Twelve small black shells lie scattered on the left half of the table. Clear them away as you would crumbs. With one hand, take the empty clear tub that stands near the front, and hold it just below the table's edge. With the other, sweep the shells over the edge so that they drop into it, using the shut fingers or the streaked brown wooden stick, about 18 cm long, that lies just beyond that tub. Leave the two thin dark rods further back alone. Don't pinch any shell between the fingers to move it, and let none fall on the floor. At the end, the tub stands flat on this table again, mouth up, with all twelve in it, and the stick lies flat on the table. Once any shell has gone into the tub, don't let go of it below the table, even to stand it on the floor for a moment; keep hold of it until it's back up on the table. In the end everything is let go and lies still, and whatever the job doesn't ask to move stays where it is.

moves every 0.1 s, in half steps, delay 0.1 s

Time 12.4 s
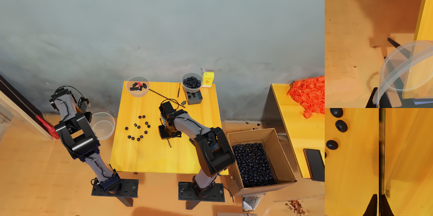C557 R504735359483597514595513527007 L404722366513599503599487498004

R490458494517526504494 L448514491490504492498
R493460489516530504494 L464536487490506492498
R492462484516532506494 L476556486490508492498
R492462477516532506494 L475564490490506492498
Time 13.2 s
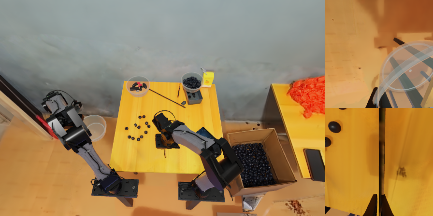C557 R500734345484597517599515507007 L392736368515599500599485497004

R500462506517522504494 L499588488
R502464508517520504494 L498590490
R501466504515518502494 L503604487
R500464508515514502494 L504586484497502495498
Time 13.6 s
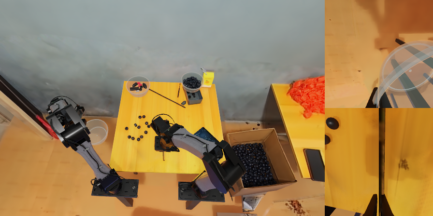C557 R499734343485597518599515501007 L392746368515599500599485497004

R502464514515512502494 L504586484
R504466516517510502494 L503588487
R504466517517508502494 L507594486
R504466517517506502494 L530584480495502495498
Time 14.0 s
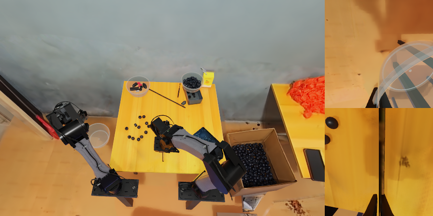C557 R499734342485597518599516499007 L391758368515599501599485497004

R503464518517506502494 L551564481
R502468516515506502494 L564536484
R501478510508504500494 L567518487
R500488508 L555504490
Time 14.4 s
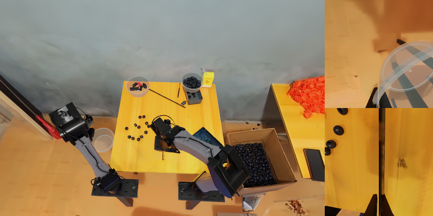C557 R500731344484596525599517497007 L399768366516599498599484495004

R499494504 L541492492
R497494503 L530484495502494500498
R496494501 L528484495504494499498
R498496500 L527488493
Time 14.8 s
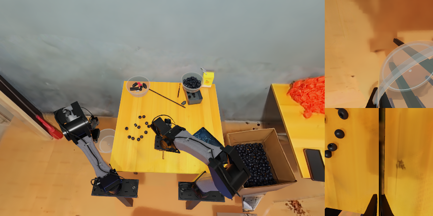C557 R500730345485595526599516497007 L404768366515599498599485496004

L531490490
L529490491
L531488490
L527488491
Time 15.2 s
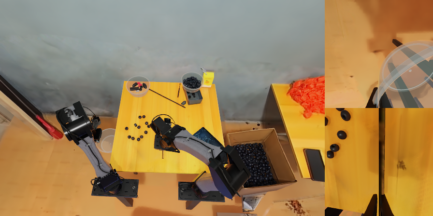C557 R499729345485595526599516497007 L407768366515599498599485496004

L522488490
L516490492
L514492490
L514492490
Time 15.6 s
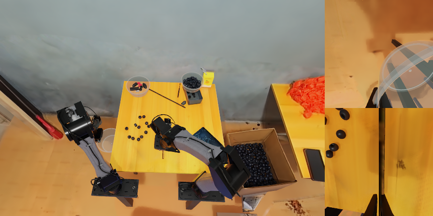C557 R500729345485595526599516497007 L408767366514599499599485497004

L514492490
L513492493
L509494496
L507498496
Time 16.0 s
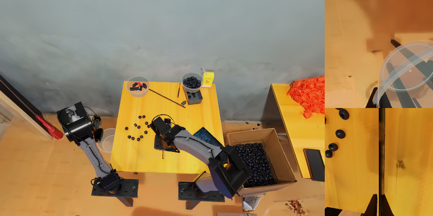C557 R500730345485596526599516497007 L408766366515599500599485497004

L507500494
L505500495
L503500495
hold
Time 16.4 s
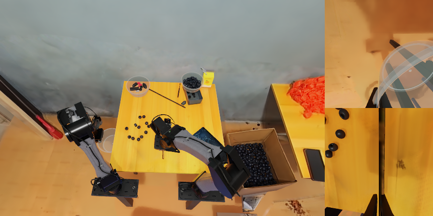C557 R500730345485596526599516497007 L409766365516599500599484497004

hold
R491514504
R484530508
R473548515
R464552520505500505494
R462550520506500507494
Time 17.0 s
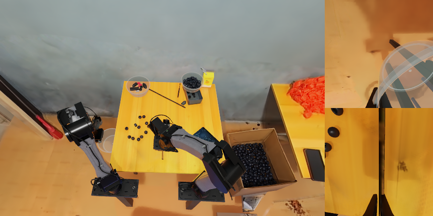C557 R498735346488597523599513497007 L409766365516599499599484498004

R465542515506502507494
R468536510505502505494
R470530505505502505494
R475524506505504505494
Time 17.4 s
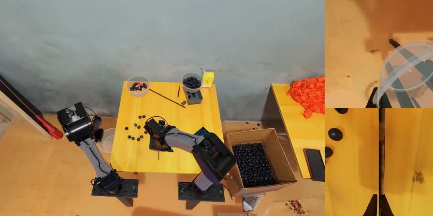C557 R493740347486596523599514498007 L409766365517599499599483498004

R482516509505504505494
R483512506505504503494
R481510507505504503494
R477508506507504502494
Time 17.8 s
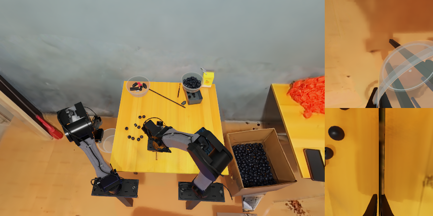C557 R491743347486597522599515498007 L409766365517599499599483498004

R476504510507504504494
R479498514509504504494
R485498514507504504494
R491498513507504504494
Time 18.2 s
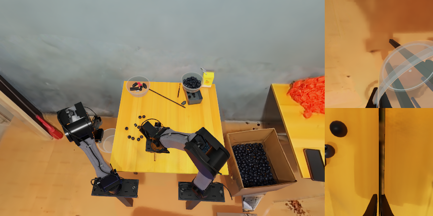C557 R489744347486596522599515498007 L409766365517599499599483498004

R493498512507504502494
R493498512507504502494
R492498510507504502494
R494498510507504502494
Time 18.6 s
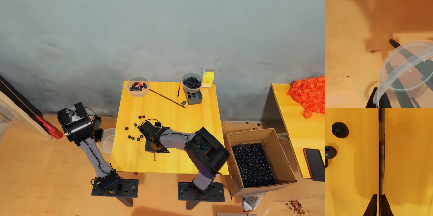C557 R488744347485596523599516498007 L409766365517599499599483498004

R496500507504502501494
R499500504
hold
hold
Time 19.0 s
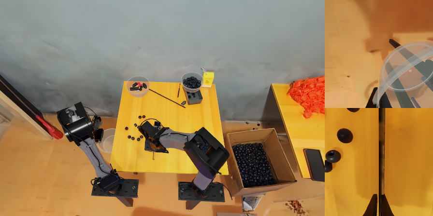C557 R488744348485596525599517497007 L409766365517599499599483498004

hold
R479508499500500502494
R459514500
R435512502501500506494
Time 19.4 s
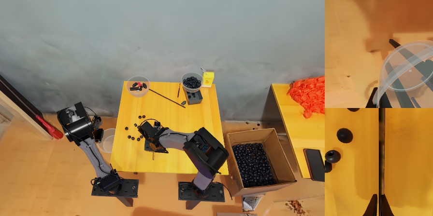C557 R487744348485596525599516497007 L409766365517599499599483498004

R423504507502502510494
R421502506499502511494
R424504503498504509494
R424506501498504509494
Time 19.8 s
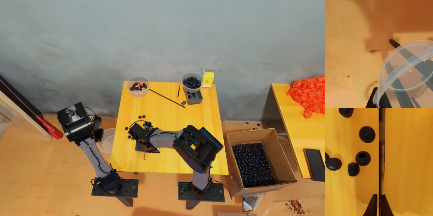C557 R472745349481594527598520498007 L409766365517599499599483498004

R425508498496502509494
R427508498496502507494
R427510498496502507494
R427512496496502507494
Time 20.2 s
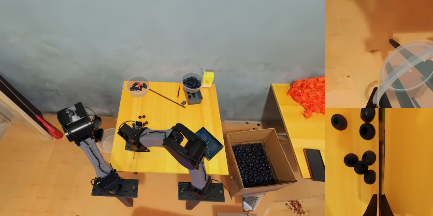C557 R459745350476593528597525498007 L409766365517599499599483498004

R426512494495502505494
R429514496495502505494
R431516495495502505494
R434518494493502504494
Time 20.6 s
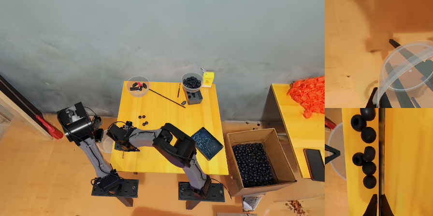C557 R445745351471591529595530498007 L409766365517599499599483498004

R432520493493500504494
R442522492492500502494
R456524489491500498494
R482524486491500496494
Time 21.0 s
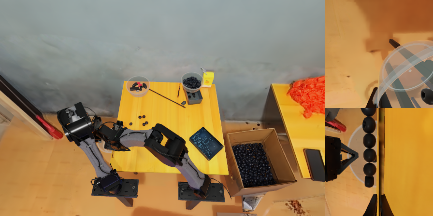C557 R433745352466589530593536498007 L409766365517599499599483498004

R502526485492500492494
R519500485491498496494
R525476485492498500494
R539452484492498502494
